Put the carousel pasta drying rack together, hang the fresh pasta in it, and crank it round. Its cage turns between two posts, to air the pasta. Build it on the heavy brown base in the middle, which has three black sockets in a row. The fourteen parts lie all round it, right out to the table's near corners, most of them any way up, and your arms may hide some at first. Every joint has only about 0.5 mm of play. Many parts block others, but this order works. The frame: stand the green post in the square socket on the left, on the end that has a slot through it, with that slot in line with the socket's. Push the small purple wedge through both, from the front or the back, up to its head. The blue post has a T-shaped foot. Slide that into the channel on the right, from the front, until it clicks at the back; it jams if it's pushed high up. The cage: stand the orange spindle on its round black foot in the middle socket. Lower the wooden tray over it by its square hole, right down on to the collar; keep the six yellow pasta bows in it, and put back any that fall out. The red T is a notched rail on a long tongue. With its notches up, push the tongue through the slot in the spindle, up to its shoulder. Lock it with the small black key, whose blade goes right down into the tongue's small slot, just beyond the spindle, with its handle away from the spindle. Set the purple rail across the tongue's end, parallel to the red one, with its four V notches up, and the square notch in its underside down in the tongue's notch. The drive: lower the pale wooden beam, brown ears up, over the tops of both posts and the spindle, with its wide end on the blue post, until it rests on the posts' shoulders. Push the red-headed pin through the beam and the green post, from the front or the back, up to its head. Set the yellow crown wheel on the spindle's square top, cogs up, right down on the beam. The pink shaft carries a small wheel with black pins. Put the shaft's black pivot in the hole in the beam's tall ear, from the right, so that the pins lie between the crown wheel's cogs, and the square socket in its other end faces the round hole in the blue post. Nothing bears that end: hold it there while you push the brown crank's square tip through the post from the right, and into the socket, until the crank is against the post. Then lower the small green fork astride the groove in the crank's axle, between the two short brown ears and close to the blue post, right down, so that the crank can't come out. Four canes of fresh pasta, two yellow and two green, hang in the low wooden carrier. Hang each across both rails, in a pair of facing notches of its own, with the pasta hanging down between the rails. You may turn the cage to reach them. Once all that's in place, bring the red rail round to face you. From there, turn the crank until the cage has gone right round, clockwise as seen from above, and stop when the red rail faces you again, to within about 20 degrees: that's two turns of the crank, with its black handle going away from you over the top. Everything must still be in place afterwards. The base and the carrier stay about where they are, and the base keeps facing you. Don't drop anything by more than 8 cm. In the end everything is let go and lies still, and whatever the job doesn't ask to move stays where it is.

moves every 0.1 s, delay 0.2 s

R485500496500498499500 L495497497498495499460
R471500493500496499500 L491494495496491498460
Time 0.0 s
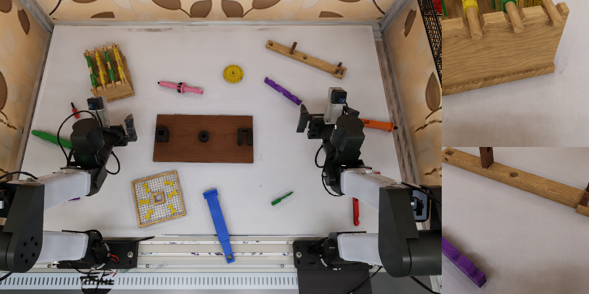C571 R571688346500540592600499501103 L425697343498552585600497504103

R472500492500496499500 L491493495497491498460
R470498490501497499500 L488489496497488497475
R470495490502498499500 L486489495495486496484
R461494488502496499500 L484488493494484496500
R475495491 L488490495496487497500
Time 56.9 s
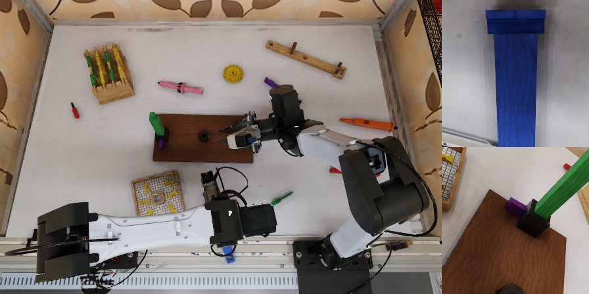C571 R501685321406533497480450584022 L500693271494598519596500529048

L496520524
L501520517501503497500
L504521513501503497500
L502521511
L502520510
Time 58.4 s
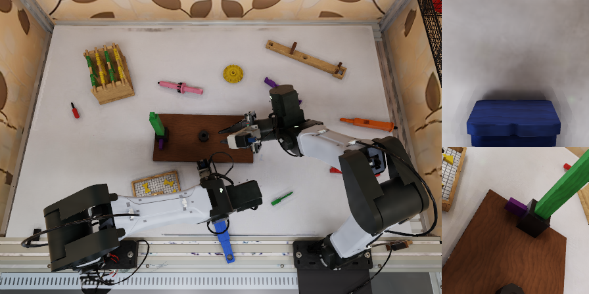C571 R501685321406533497480450584022 L497708282496598519595499530048

L498506504
L499506504
L498506503
L498505503
L498505503
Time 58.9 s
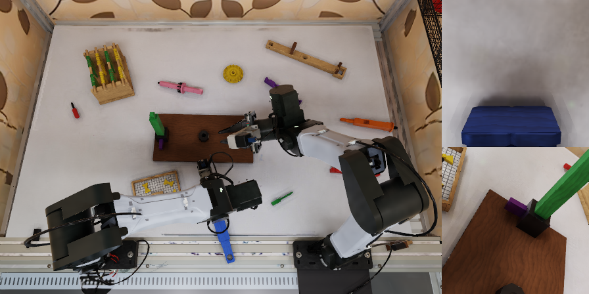C571 R501685321406533497480450584022 L497709282496598519596498530048

L500503502
hold
hold
hold
hold
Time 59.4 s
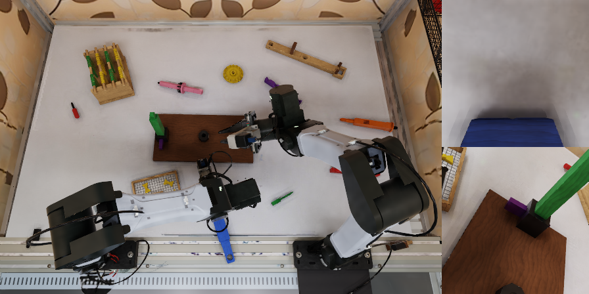C571 R501685321406533497480450584022 L497710283496598519596499529048

hold
L499500500500500501460
L499500500500500501460
L499500500500500500471
L499500500500500500471
L499500500500500501471
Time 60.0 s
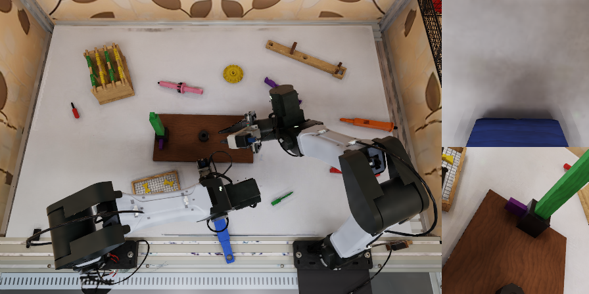C571 R501685321406533497480450584022 L497710283496598519596499529030

hold
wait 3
R509501499505500502516 L499490500
R519502498510499503516 L499481501500500500490
R528503496517498505509 L495470510497502498490
R532498495523497507500 L493460519495503495490
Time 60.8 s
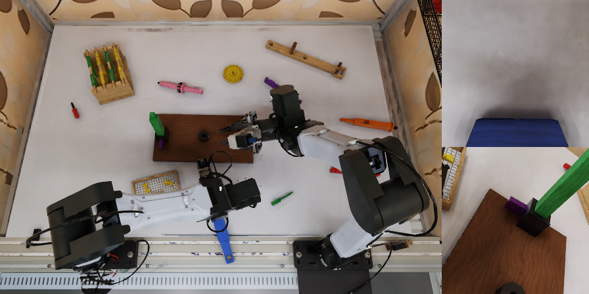C571 R503686321405533498481449584037 L496710283494598518596501529030

R522493495521496506500 L495462518496503494490
R518491493522496506500 L497461521493506491490
R516491491523495506500 L498464523489510489490
R517493489521496505500 L499468523488511489490
R517493486523496505500 L505470529486512487490
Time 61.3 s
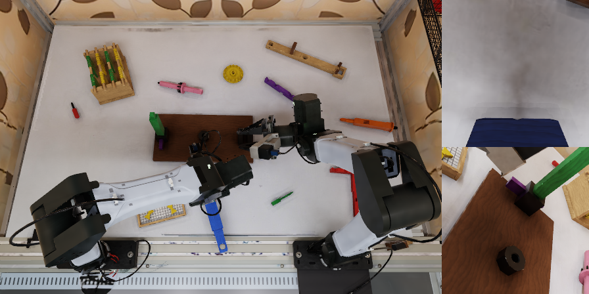C571 R514687319404527503483432571037 L491701291496599510596501528030

R516492482526495505500 L515473529484514486490
R510492484521495505500 L517480520487513488490
R503493477522495504500 L517494518487512490490
R496493470522494504500 L515501514487512492490
R496494474518495503500 L515499510490509493490
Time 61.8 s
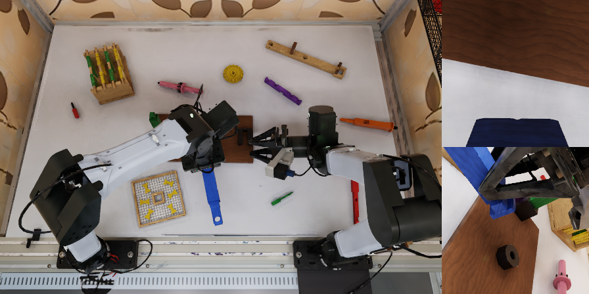C571 R520686313402521506485417554037 L492695306508600496598493521030

R490493479516495502500 L514497509493507492490
R487494483514496501500 L510494504495505494490
R486497479511497501500 L511493504496504494490
R490498487507500500500 L510494504498503495490
R492498494506501500500 L507494502498502495490
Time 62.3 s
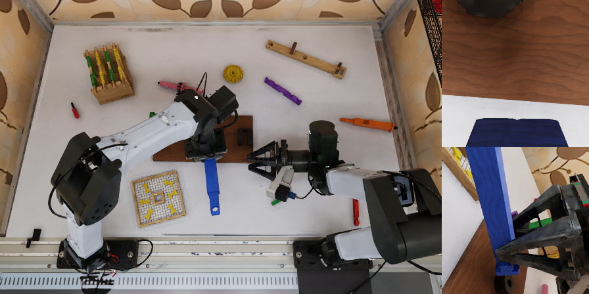C571 R517686301402517501484409539037 L495697310511598485599491514030

R492497497505502500500 L506493500499501496490
R491499496504502499500 L507492500499501496490
R492500495502502499500 L507492501500501496490
R493499498502502499500 L507492501500501496490
R494499498 L506494501500500496490
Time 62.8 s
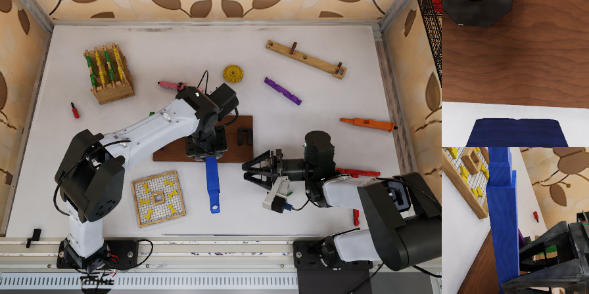C571 R515686297401517501484408535037 L496697311512598484599490513030

R493500497 L504496500
R494500497 L502497500
R495500499 L501497501
R497499502 L501497502
R498499503 L501497502
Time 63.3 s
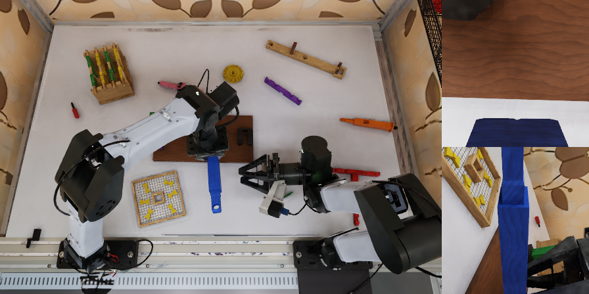C571 R513686295402517500484407534037 L497696310514597483598488513030

R498500502 L501497501
R498500502 L501498501
R498500502 L501498501
L501498501
L500498500
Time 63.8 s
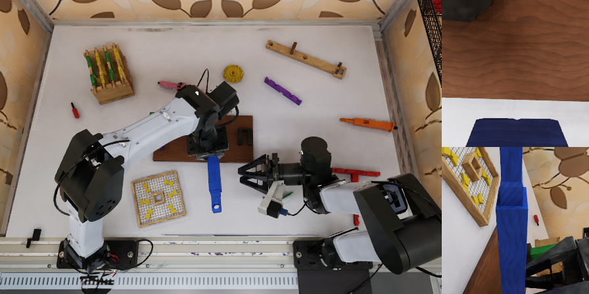C571 R513686295402518502484407534037 L497696311515597483598488513030

L500498500
L500498500
L499498500
hold
hold
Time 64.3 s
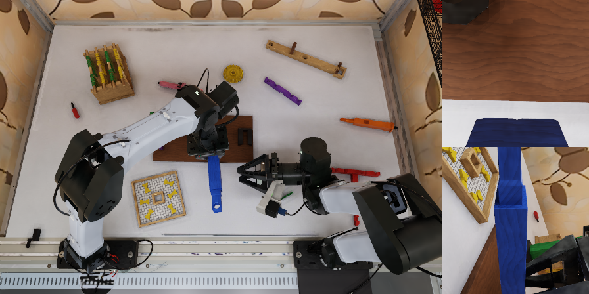C571 R512686296402518503484407534037 L497696311515597484598487513030

hold
hold
hold
R494501500501500500500
R487501502
R479503503
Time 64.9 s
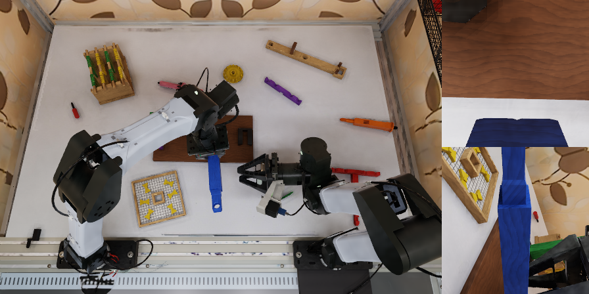C571 R512686296402518503484407533037 L497695311515597484598486513030

R476505506501502499500
R475504509502503499500
R477500512503503500500
R485500512502504500500
R487501511501504500500
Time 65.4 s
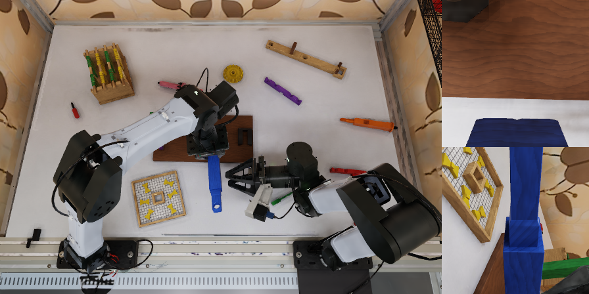C571 R503688293402519500482407532037 L497696311515597484598487513030

R488502510501503500500
R489502508
R490502509
R491502508
R490503507
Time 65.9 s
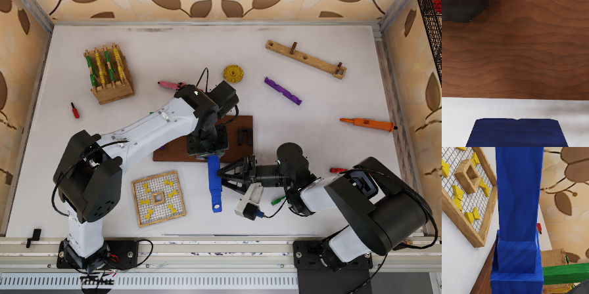C571 R499688295402519502482407531037 L497696311515597484598487513030

R492502507
R492501507
R492501507
R493502506
R495502506
